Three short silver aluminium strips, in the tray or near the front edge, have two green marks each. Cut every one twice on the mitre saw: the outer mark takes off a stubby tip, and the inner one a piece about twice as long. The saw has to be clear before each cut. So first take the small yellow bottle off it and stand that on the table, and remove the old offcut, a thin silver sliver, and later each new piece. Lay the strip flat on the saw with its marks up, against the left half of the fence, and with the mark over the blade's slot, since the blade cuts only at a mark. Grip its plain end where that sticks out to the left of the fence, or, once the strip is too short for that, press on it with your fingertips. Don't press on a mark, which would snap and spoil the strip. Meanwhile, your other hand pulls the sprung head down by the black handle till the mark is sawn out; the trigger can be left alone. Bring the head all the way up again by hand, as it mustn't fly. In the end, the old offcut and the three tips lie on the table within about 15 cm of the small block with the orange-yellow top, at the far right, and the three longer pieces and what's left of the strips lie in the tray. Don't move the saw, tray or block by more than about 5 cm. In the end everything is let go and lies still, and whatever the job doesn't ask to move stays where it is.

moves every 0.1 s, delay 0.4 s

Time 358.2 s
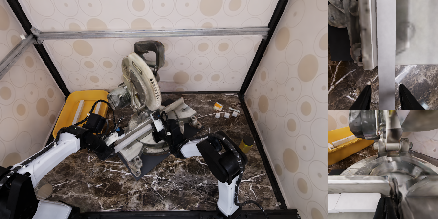C550 R481696380440535572577502563000 L440696342524595520565500424044

L498498502500500501481
L498498502500500501481
L498498501500500501481
L499498501
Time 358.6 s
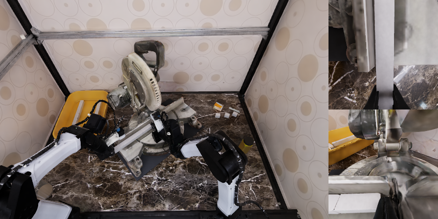C550 R481696380440535572577502563000 L440697342525595519565498424020

L499498501
L499498501
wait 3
L497486494
L494473488501500499490
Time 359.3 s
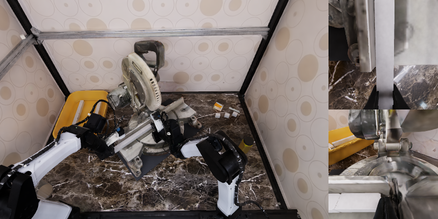C550 R481696380440535572577502563000 L440696342524595519565499424020

L490461483503500498490
L488453481504500496490
L489459483504500496490
L488464481502500496490
